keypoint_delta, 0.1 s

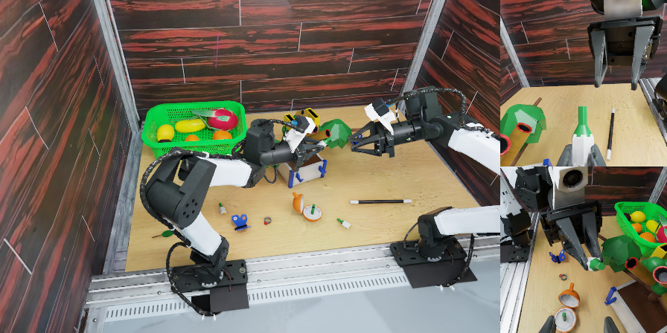R 274 561 687, -95 32 3, 3 -2 100, 36. L 186 584 704, 95 4 31, 30 14 -94, 17. Camera 835, 0 68 73, 100 0 0

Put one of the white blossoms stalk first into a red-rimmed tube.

R504533465505529534531539539 L506493494489500540493513510
